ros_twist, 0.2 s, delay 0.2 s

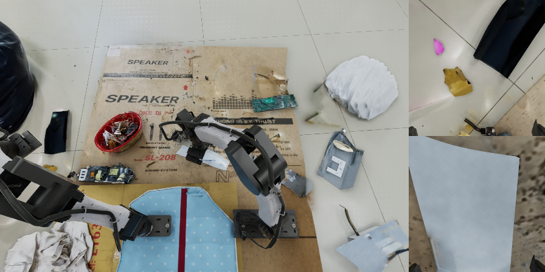R 282 23 21, 1 2 -100, 93 -36 0, 87. L 226 612 176, 29 29 -91, 71 -70 0, 92. Camera -1 -2 834, 40 1 -92, 0 -100 -1

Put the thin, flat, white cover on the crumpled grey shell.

right_twist: {linear: {x: -0.001, y: 0.000, z: 0.001}, angular: {x: 0.00, y: 0.00, z: 0.00}}
right_gripper: {position: 0.088}
left_twist: {linear: {x: 0.000, y: 0.000, z: 0.000}, angular: {x: 0.00, y: 0.00, z: 0.00}}
left_gripper: {position: 0.091}
